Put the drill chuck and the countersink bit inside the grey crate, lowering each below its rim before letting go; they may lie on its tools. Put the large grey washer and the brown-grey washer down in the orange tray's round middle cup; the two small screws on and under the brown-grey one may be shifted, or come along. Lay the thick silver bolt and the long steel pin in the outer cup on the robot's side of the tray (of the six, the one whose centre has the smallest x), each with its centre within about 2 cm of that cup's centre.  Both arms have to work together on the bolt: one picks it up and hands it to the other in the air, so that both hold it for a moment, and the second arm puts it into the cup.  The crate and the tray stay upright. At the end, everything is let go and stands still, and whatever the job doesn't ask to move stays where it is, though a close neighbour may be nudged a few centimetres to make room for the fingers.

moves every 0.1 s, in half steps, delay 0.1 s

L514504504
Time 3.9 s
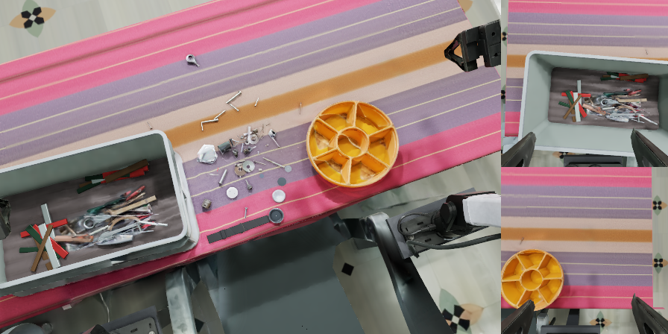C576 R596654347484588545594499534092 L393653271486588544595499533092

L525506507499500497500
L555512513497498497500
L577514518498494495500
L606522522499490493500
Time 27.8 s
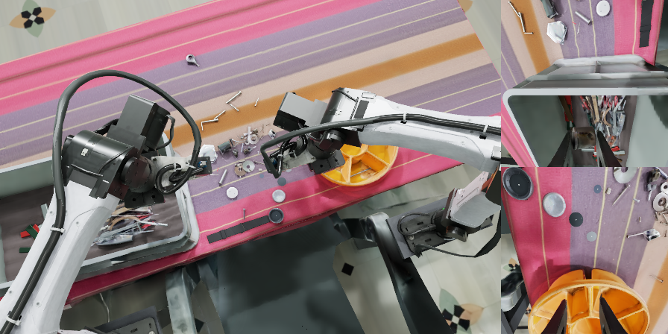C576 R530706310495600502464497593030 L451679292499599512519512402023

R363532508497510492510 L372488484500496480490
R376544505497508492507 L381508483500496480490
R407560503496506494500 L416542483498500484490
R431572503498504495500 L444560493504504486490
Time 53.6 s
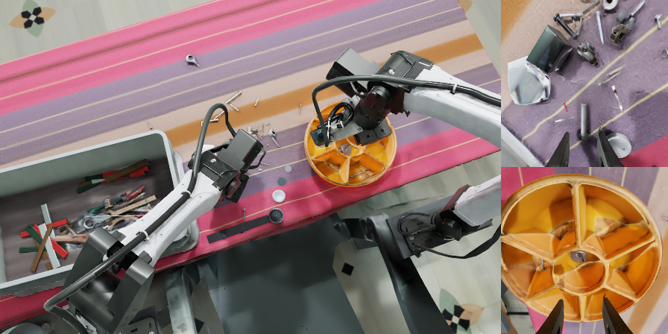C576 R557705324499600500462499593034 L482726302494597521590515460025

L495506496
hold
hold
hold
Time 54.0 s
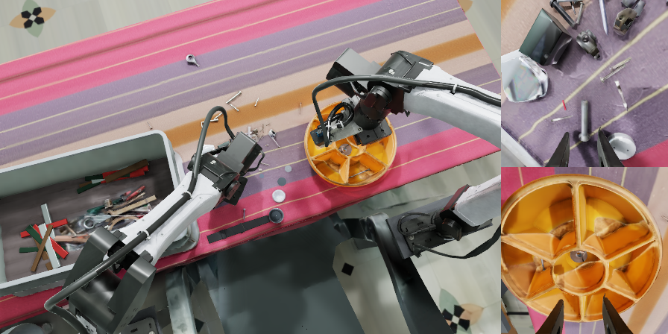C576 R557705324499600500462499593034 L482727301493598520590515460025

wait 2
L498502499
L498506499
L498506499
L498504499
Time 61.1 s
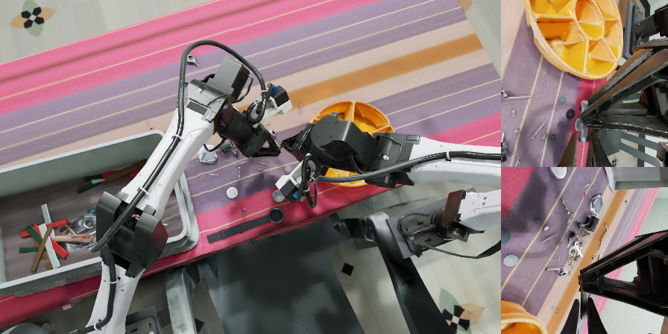C576 R518701316435568534440427533006 L514703313570568478539438432011

R504500506
R503500503
R503500503
R503500503
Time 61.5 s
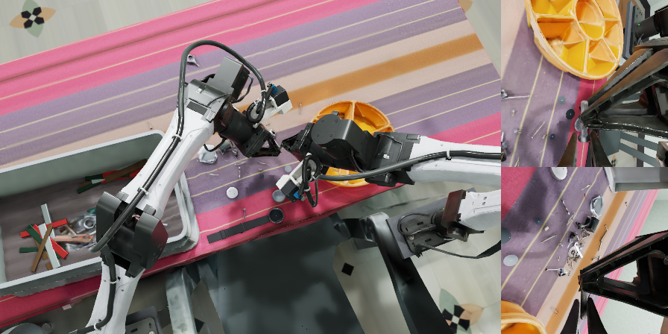C576 R518701317435568533440427532006 L514703313570568478539438432011

R503500503
R503500503
R503500503
R503500503
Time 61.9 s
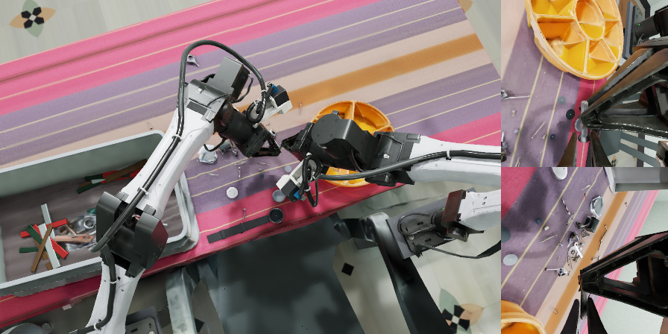C576 R517701317435568533439427531006 L514703313570568478539438432011

R503500503
R503500503
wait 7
L500498500501500498514
L500500500501500498512
L501498498500500500509
R490494489 L502494501
R487492484494498504495 L503494503
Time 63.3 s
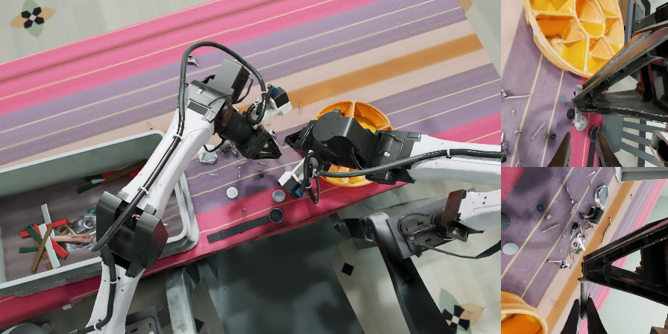C576 R520702319438569536438428531005 L514704312570568478538438431023

R487494484494496504495 L503492503
R488492488495498507495 L503492503
R487490490495498507495 L501494503
R505484504498498506495 L489480506
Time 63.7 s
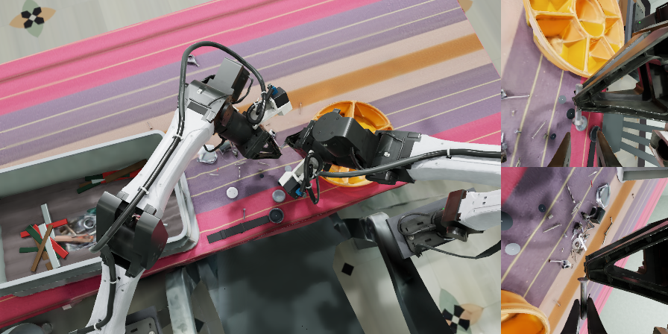C576 R520702319438570536438428532005 L514704312570568478538438431023

R522478520 L476468509
R551476522490508493495 L453450503
R580480522482516481495 L435440500
R582480501471528472495 L431436483504500495500
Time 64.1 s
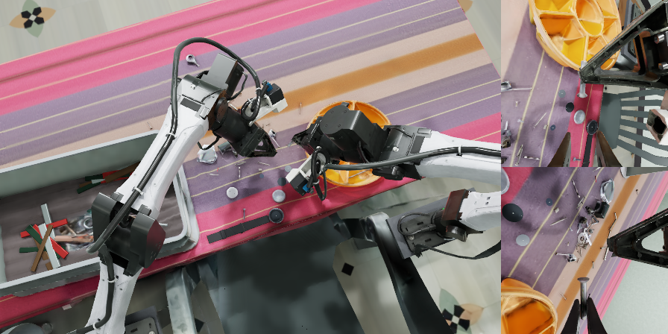C576 R527703320443575533435434537005 L509700312569568477540437434023

R575466489466540472495 L438422471509502493500
R572468479463550471495 L460430467509504493500
R576474481462556468495 L475446472507506494500
R577480479461558464495 L486470481504504495500
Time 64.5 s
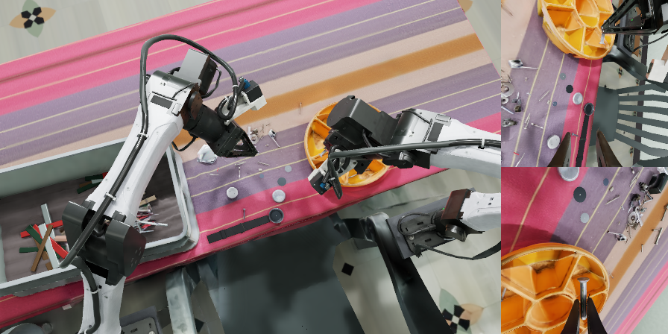C576 R544702314470593521430464561005 L500692310570568479541438433023

R577490479460558461495 L490484487
R567500481460558461495 L491484490
R558506482460556463495 L492480492
R541512485470544474495 L494478493504502495500
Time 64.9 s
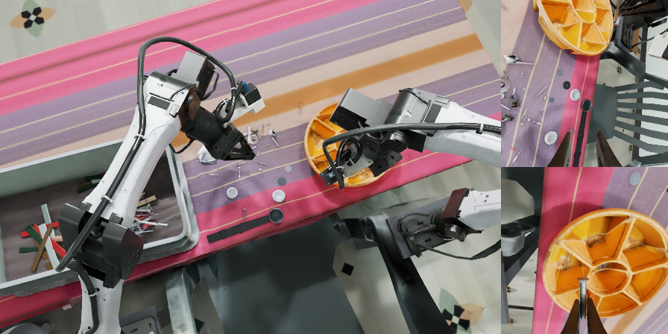C576 R559700309501600504446497584005 L499692308569568477540437433023

R532518486478532481495 L494476493504502495500
R520534489488518493495 L497478497504502495500
R517554492491510496495 L497486497
R517566492492506494495 L499496497
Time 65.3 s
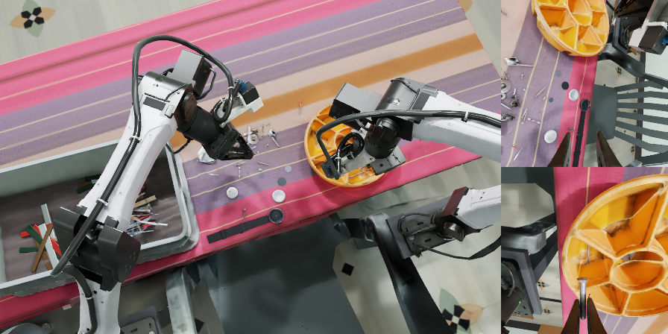C576 R564704307510599493460510591005 L499689308571567479538438432023

R516562494493504495495
R513558495493504495495
R513556495493502495495
R513554495494502493495
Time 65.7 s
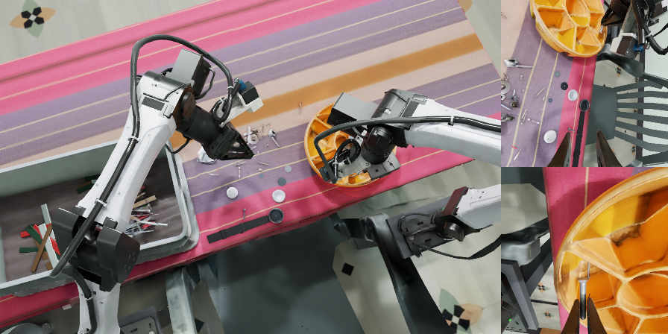C576 R564712306509599493461510591005 L499689308571567479538438431023

R513554495494502493495
R513550495493502495495
R513544495493502495495
R513532495493502495495
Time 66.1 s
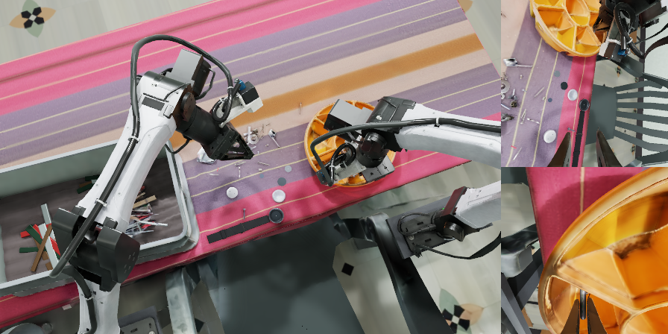C576 R564719306510599492461511591005 L499689308571567478538438431023

R513520495493502495495
R513514495495502496514
R512514497495502496508
R512514497495502496505
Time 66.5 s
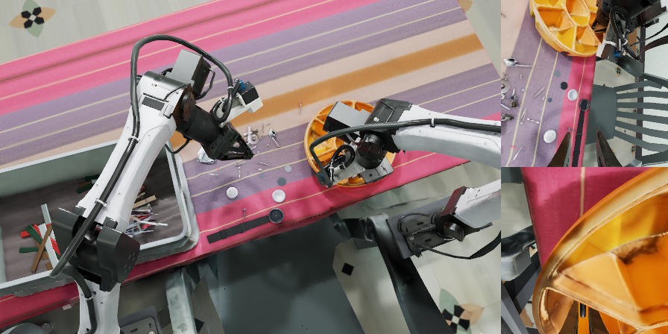C576 R564721306510599492461511591012 L499689308571567478538438431023

R512512497495502496500
R510510498
R505506498
R503504499
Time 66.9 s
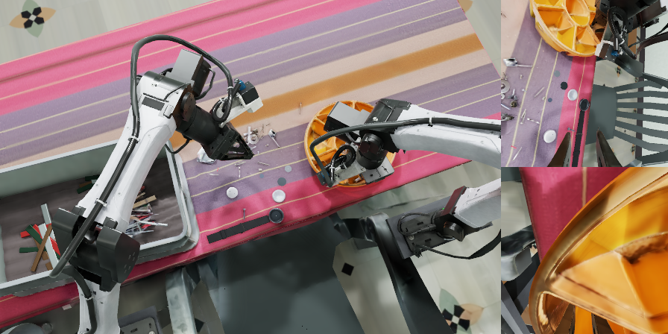C576 R566722306512599490463513592014 L499689308571567478538438431023

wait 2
R500480500
R500460500
R495434502
R482412512505498509500
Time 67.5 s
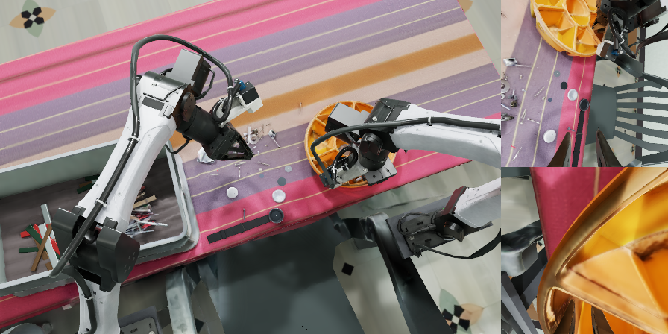C576 R568721304516598487463518591013 L499689308571567478538438431023

R480402520508498512500
R485402524508498512500
R499418537508500532500
R510432548508500552500
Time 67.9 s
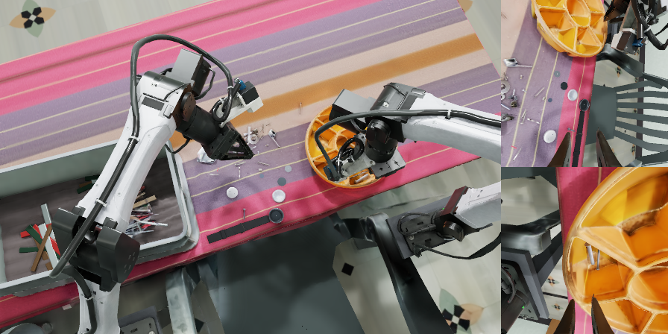C576 R568709306514598487464518592013 L499689308571567479538438431023

R521444553509496560500
R528460545505490559500
R520476524501486542500
R508482512501484533500
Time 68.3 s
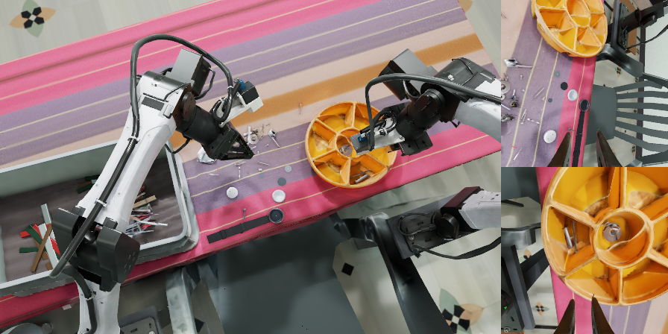C576 R574701315487599490468505595013 L499689308571567479538438431023

R496486500502484520500
R494488498503488514500
R493488497503492508500
R494490498504494506500
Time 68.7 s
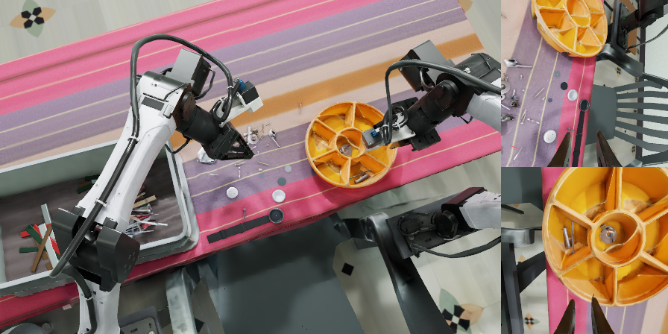C576 R574701317478597488463503593013 L499689308571567479538438431023

R496490498505496504500
R496490498505498504500
R498490499
R498494499
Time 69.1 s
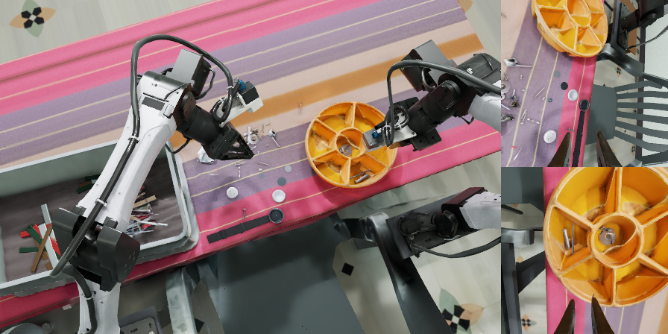C576 R574700316477597489462502592013 L499689308571567478538438431023

hold
hold
hold
hold
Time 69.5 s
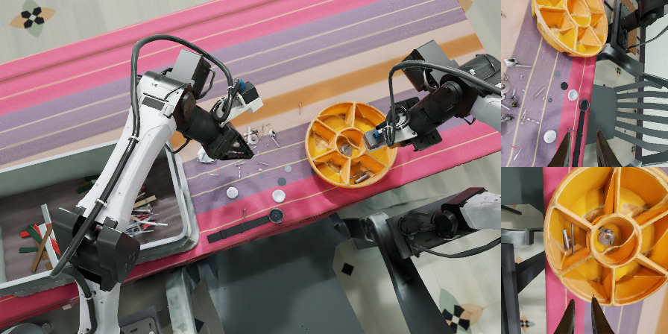C576 R574700316476597489461501592013 L499689308571567478538438431023

hold
hold
hold
hold
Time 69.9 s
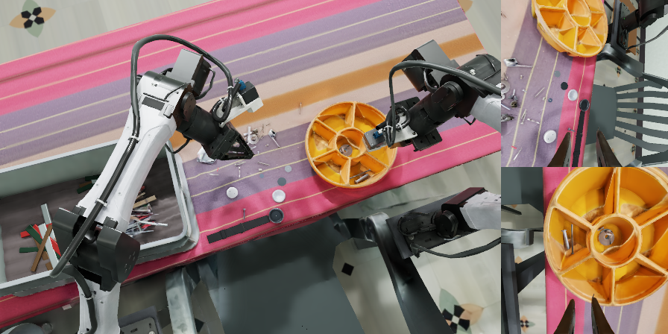C576 R574700316476597489461501592013 L499689308571567478538438431023

hold
hold
hold
hold
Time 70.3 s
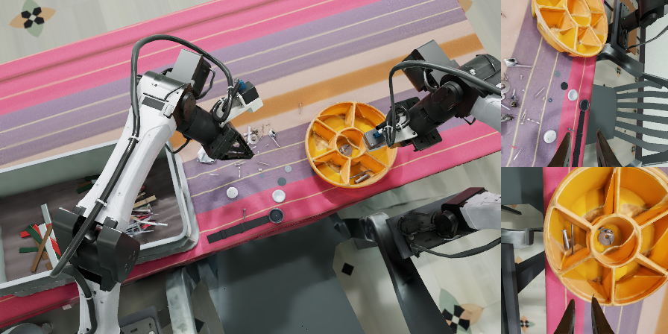C576 R574700316476597489461501592013 L499689308571567478538438431023

hold
hold
hold
hold
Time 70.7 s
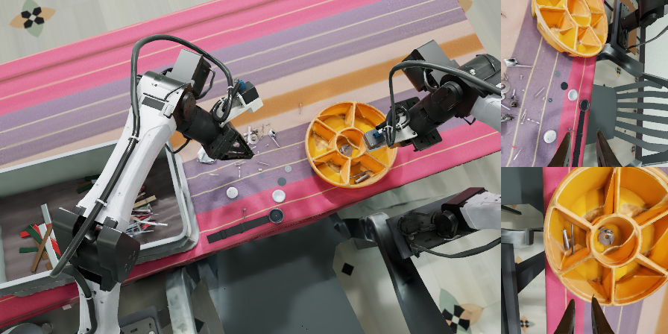C576 R574700316476597489461501592013 L499689308571567478538438431023

done
